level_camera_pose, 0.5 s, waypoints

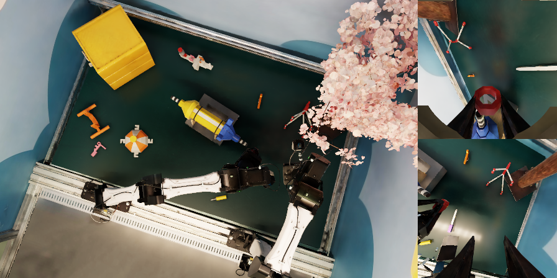R 302 1186 66, 9 91 41, 99 -13 5, 48. L 164 1292 114, 35 75 57, -47 66 -59, 41. Camera 1404, 0 99 13, 100 0 0
R575797266509591541599487505048 L541823278535575557453566441041

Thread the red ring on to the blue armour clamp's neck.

R575797266509591541599487505049 L538820283537570560460571442000
